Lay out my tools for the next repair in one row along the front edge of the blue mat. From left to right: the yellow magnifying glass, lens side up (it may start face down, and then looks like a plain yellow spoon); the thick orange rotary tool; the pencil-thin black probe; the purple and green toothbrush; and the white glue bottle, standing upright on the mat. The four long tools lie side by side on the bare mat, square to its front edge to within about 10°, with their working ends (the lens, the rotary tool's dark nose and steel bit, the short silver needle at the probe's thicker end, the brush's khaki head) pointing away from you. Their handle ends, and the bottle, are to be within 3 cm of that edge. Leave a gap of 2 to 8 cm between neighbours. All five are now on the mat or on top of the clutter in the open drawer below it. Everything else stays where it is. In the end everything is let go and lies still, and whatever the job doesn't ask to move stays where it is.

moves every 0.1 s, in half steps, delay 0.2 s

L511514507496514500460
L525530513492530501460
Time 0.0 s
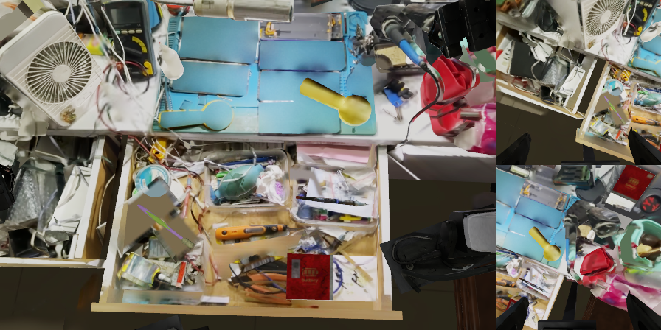C572 R563642342483589543595504530092 L396638289484585551595499530092

L538560520484558502477
L550580525479584504495
L555598528479602506500
L559602528481614506500
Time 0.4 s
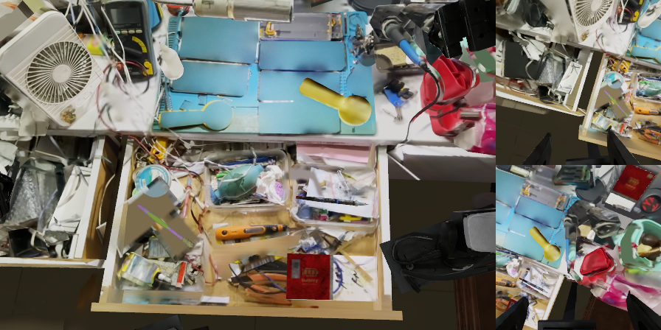C572 R563642342483589543595504530092 L399645289491588546599501516050

L564604525485620505500
L564604525490624501500
L564608521494624499500
L564610519498626498500
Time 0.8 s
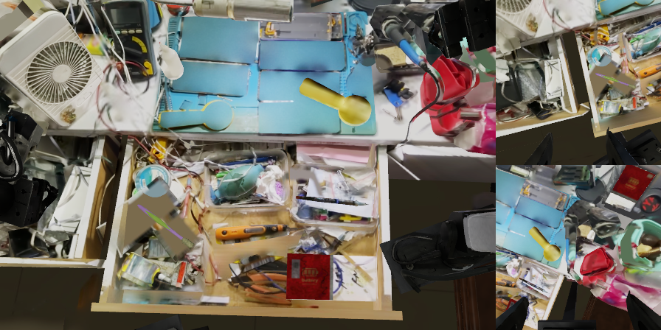C572 R563642342483589543595504530092 L406663293511594532593501464048

L565610515501626494500
L565610513503626492500
L557614508502624496500
L550616503502624500500
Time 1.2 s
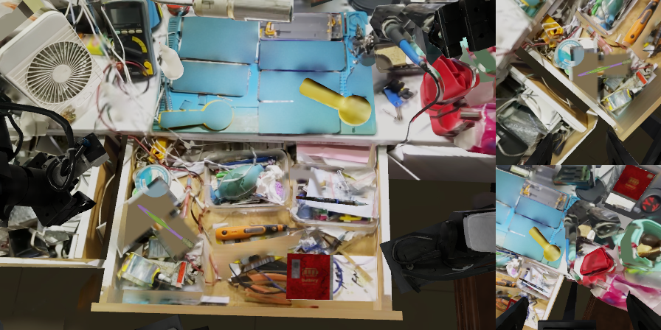C572 R563642342483589543595504530092 L414683295527596513556496417048

L545616497502612498500
L539616494502600496500
L529596489502572496500
L521578488502548496500
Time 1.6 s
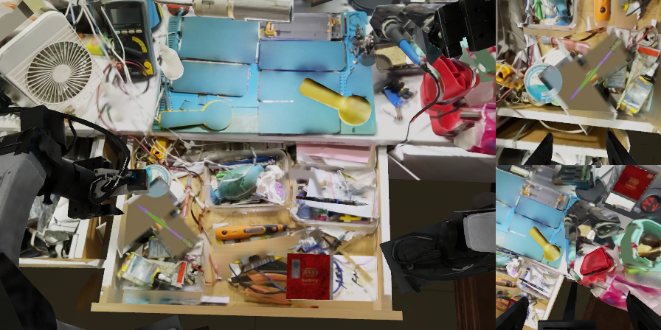C572 R563642342483589543595504530092 L422703297530595495501495400048

L519544492503528492500
L522522496501516488500
L514506501503506488500
L506500503503500490500
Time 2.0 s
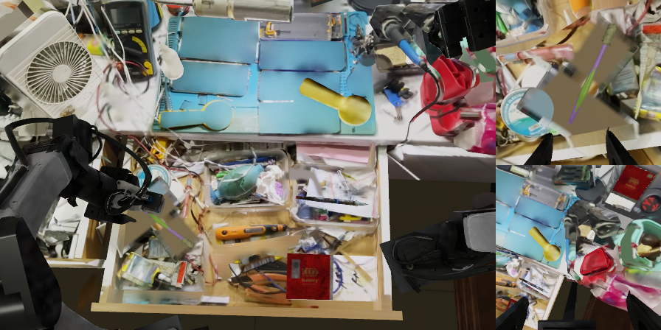C572 R563642342483589543595504530092 L424715296529595489477496403048

L506500503503498492500
L506500503501500492500
L506500501501500492500
L506498503503500492500
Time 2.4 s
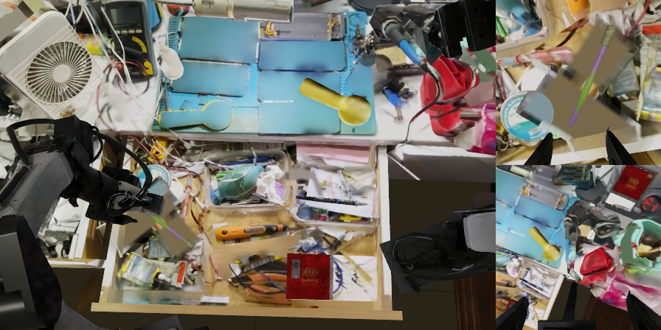C572 R563642342483589543595504530092 L425716296530595489476497403048

L506498503503500492500
L506500503501500492500
L506500503501500492500
L506500503503500494500
L506500503503500494500
L506500503501500494500
L506498501501500494500
L504498502503500494500
L504498504503500494500
L516516502503498492490
L528534499503498492490
L531544491499498490495
L529548487495498489500
L527544489497498492500
L525540491497498492500
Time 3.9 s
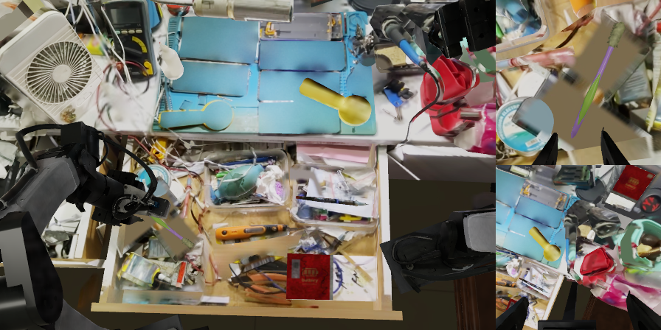C572 R563642342483589543595504530092 L426721296531595492476500403039

L523530492497498492500
L521524494497498492500
L509516495496500496500
L498510496498500498500
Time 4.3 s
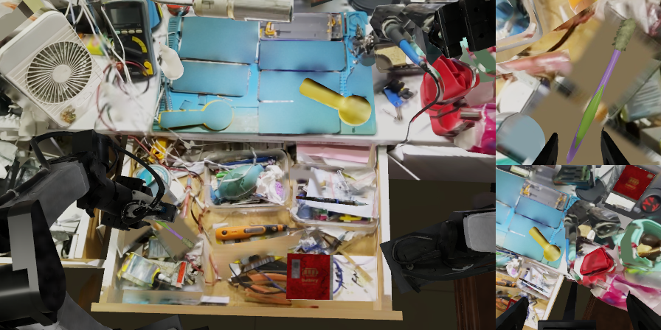C572 R563642342483589543595504530092 L428727295531595492476499403039

L498506496
L500506498
L500504496
L500504498
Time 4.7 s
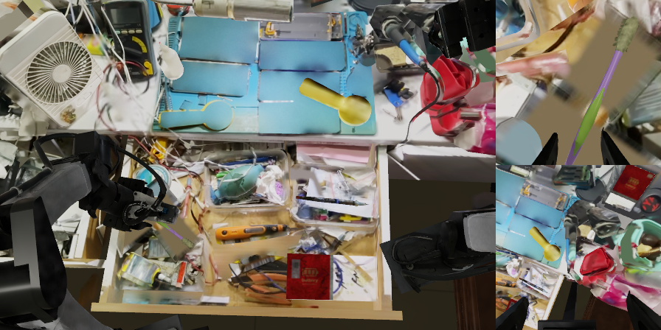C572 R563642342483589543595504530092 L428728295531595491476499403039

L500504498
L500504498
L502504498
L500504498
L500504498
L500504498
L500504498
L500504498
L500504498
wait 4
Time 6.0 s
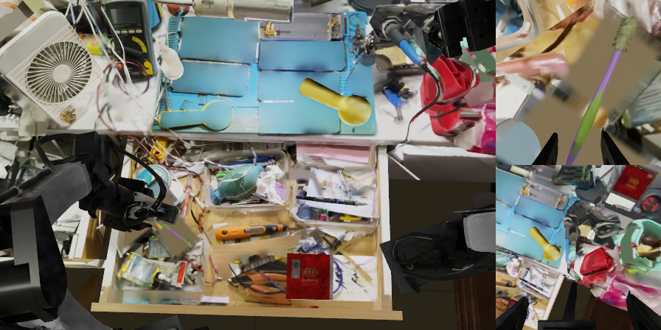C572 R563642342483589543595504530092 L428729295532594491476499403039

hold
hold
hold
L500500500500500500462
L500500500500500500462
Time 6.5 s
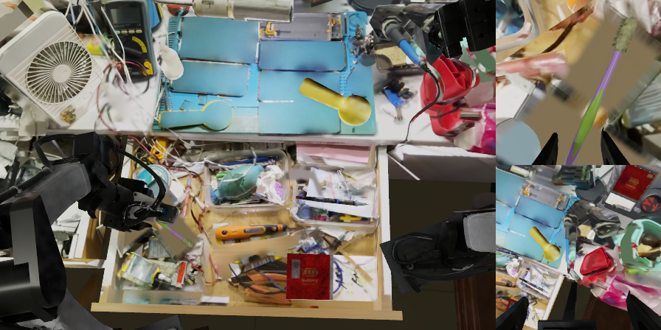C572 R563642342483589543595504530092 L428729295532594491476499403039

L502500504500500500486
L501498506502500502492
L501498506502500502492
L501498506502500502492
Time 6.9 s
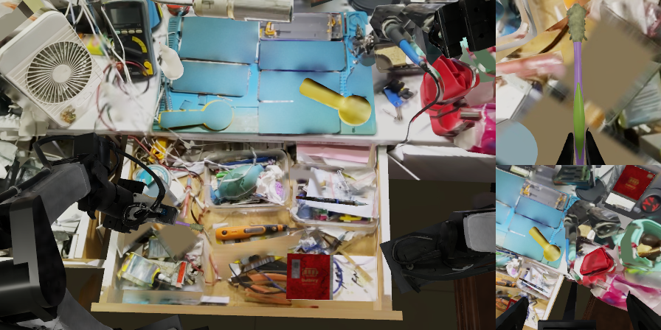C572 R563642342483589543595504530092 L428729294532594490476498403010

L501500506
L499498506
L499498506
L499498506
L501498506
L501500506
L499498506
L499498506
L499500506
L499498506
L499498506
L500458524508500503492
L500416544513500507492
L509374553513492507492
L518344562519482510492
L553354568517460510492
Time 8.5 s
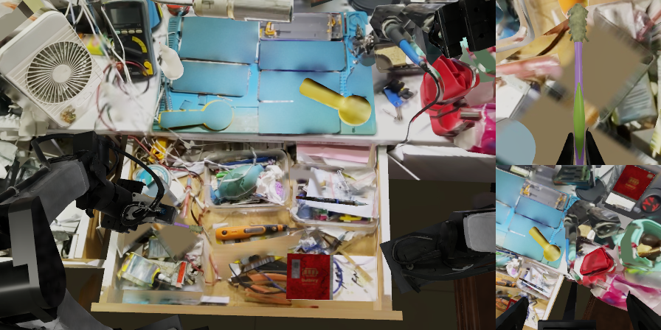C572 R563642342483589543595504530092 L428725294532594487476495403010

L581376569513440509492
L605398575512422505492
L612406580514410503492
L612424580510402503492
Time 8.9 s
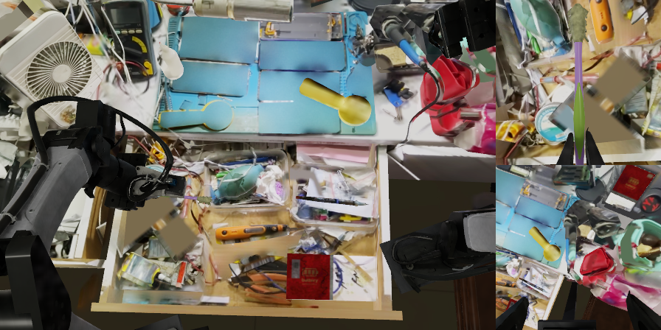C572 R563642342483589543595504530092 L437707302529596497489500401010

L613438576508396503492
L613450572506392501492
L614462568504390500492
L610472562504388500492
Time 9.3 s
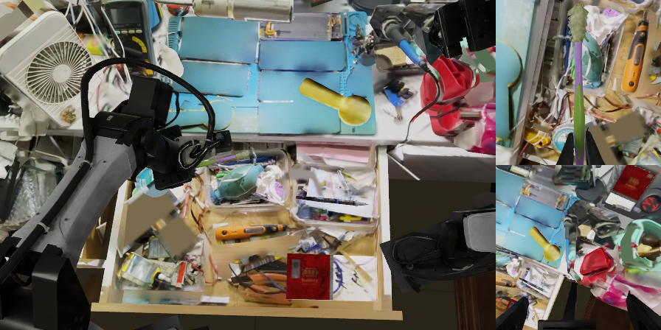C572 R563642342483589543595504530092 L458700312524596511528504404010

L607476559506386503492
L601482573508384499492
L600486589515384493492
L586490603519390488492
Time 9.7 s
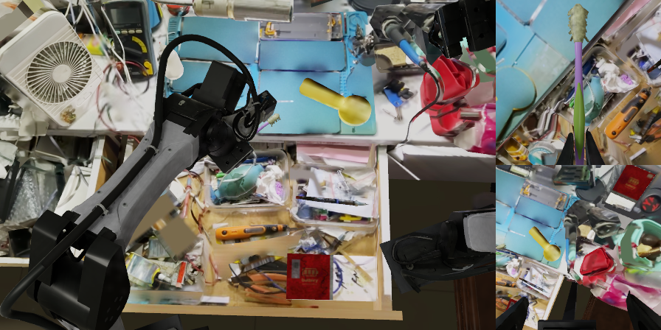C572 R563642342483589543595504530092 L478700320514597519569504427010

L574492606522396484492
L554496598520412484492
L541500587518428484492
L519498574518448486492
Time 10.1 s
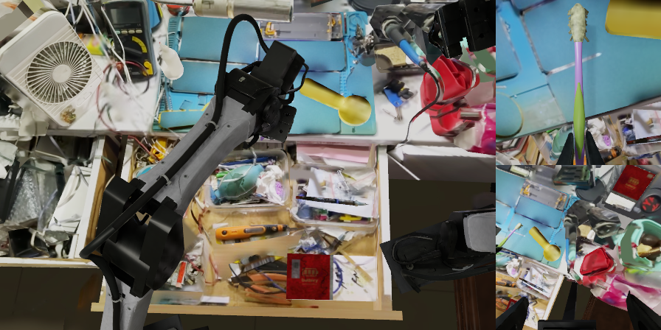C572 R563642342483589543595504530092 L494705336506596529595503468010

L503494569519462488492
L492508535511476493492
L483526508502484500492
L480522496500490504492
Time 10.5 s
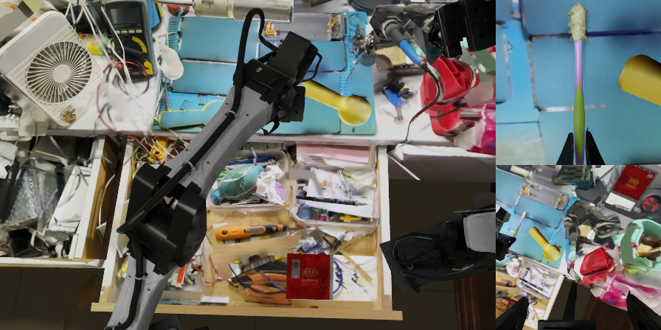C572 R563642342483589543595504530092 L498711345505594534600498491010

L484512494497494506492
L492500495502496504492
L499492494
L497492494
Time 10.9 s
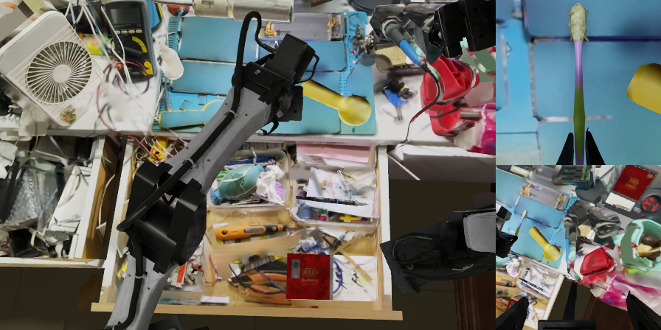C572 R563642342483589543595504530092 L497713346505594535600498493010

L496492496
L494492495
L494492495
L494492495
L494492495
L494492495
L494492495
L492492497
L492494497
L494494499
L496492500
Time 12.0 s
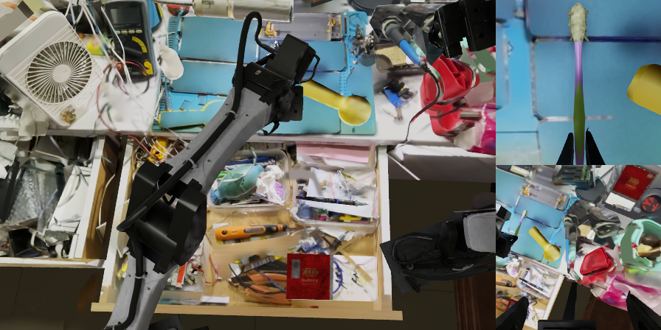C572 R563642342483589543595504530092 L497713346504594535600498495010

L496494500
L498492498
L498492498500502500539
L498492500500502500539
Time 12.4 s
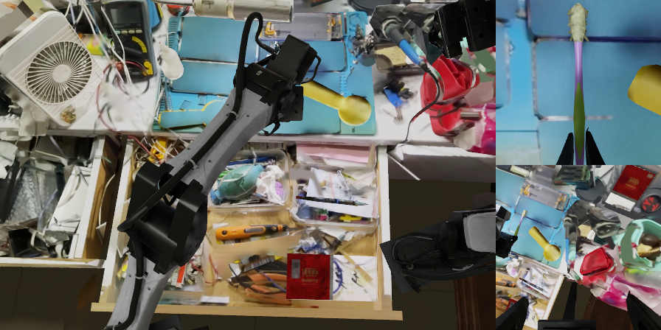C572 R563642342483589543595504530092 L497713346503593536600499495010

L502494498500502498526
L515496495499504494500
L517496496499504494500
L517496496499506492500
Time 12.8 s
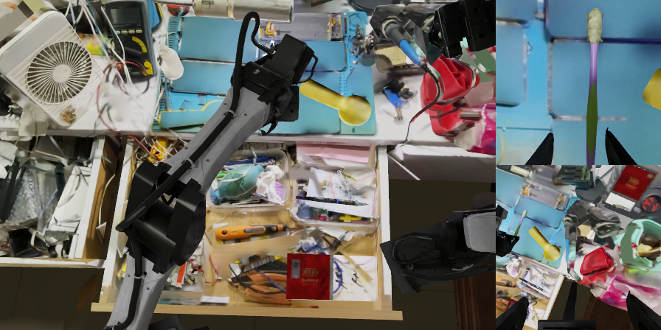C572 R563642342483589543595504530092 L494713346499593536600503497047

L517496496499506492500
L517496496499506492500
L517496496499504494500
L522436502505506488500
L527378507514506483500
L534386467508520497500
L541398436507532507500
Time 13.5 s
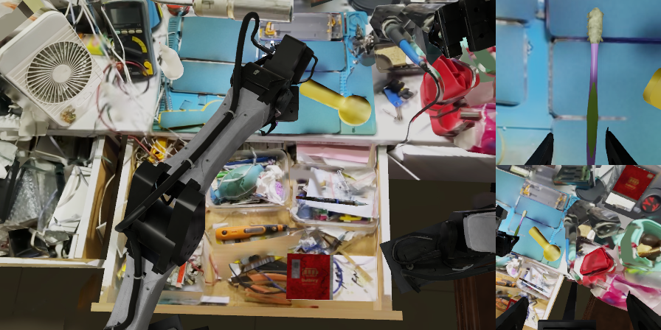C572 R563642342483589543595504530092 L494712345498594535600503497048

L558416405506558505500
L564442388502578502500
L554452403501594492500
L549448419500606484500
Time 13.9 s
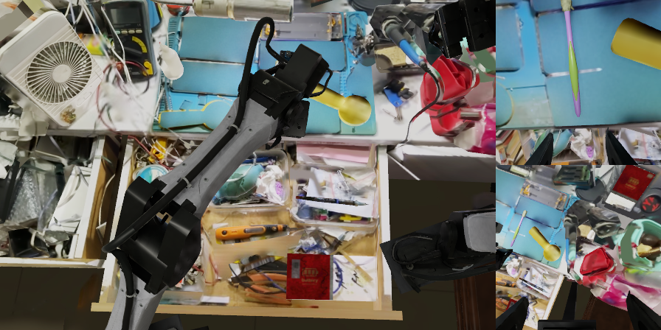C572 R563642342483589543595504530092 L498704333499594533598508481048

L542444440503610474500
L537444456505612466500
L539458454508614461500
L544470446508616459500
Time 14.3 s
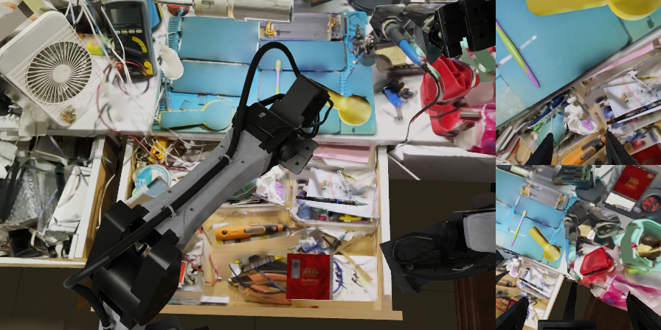C572 R563642342483589543595504530092 L502702319517595527579504439048

L553480433513618455500
L560484428517620449500
L555514431515606449500
L551542437513594453500
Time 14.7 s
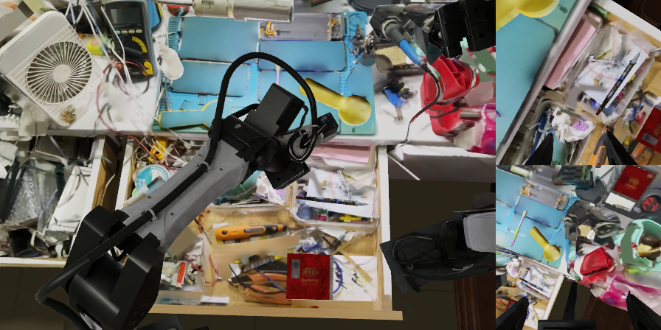C572 R563642342483589543595504530092 L505705311542590512538494408048

L550546445508570463500
L552550447503552472500
L540530462500534480500
L533508475500524484500
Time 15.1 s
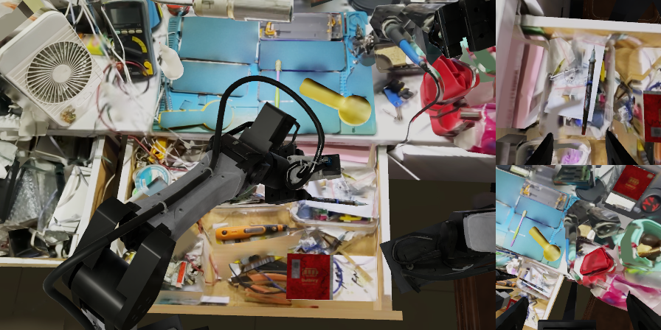C572 R563642342483589543595504530092 L510714304558582496498497400048

L521492494500514484500
L509490509501508486500
L509490507499506488500
L510490503499506488500
